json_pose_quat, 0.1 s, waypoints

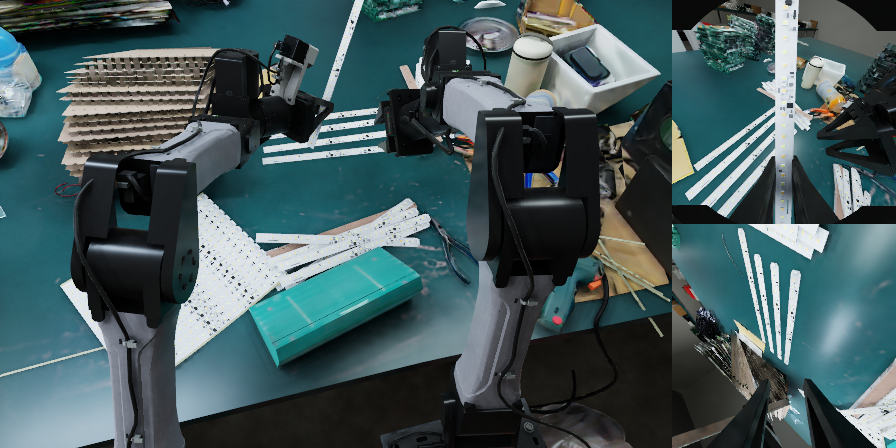R 481 -213 119, 60 30 -74, -79 6 -61, 36. L 527 -119 160, 45 -82 -36, -83 -53 18, 17. Camera -108 7 717, 57 -13 -81, -23 -97 -1
{"right": {"position": [0.481, -0.213, 0.119], "rotation": [0.336, -0.676, 0.645, -0.122], "gripper": 0.036}, "left": {"position": [0.527, -0.119, 0.160], "rotation": [0.336, 0.746, -0.351, 0.456], "gripper": 0.017}}

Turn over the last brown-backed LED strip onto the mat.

{"right": {"position": [0.427, -0.256, 0.121], "rotation": [0.133, -0.667, 0.720, -0.140]}, "left": {"position": [0.540, -0.109, 0.117], "rotation": [0.177, 0.734, -0.501, 0.422], "gripper": 0.011}}
